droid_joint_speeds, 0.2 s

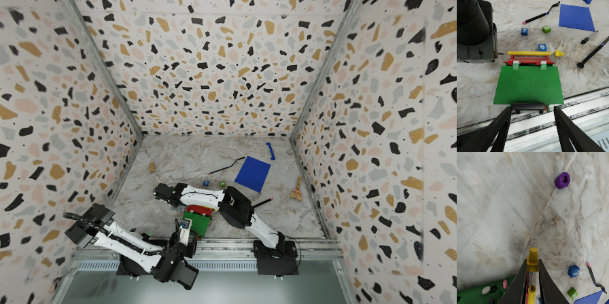R joints 71 133 111 -51 16 -15, 217 168 45, 36 16 -92, 93 -15 34, 17. L joints -114 81 43 -61 -49 -105, 44 88 93, 73 -21 -65, -24 -97 4, 63. Camera -133 -52 872, 64 -3 -76, 0 -100 4

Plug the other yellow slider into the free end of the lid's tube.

[0.00, 0.00, 0.00, 0.00, 0.00, 0.00, 1.00, 0.00, 0.00, 0.01, -0.02, 0.00, -0.01, 0.32]
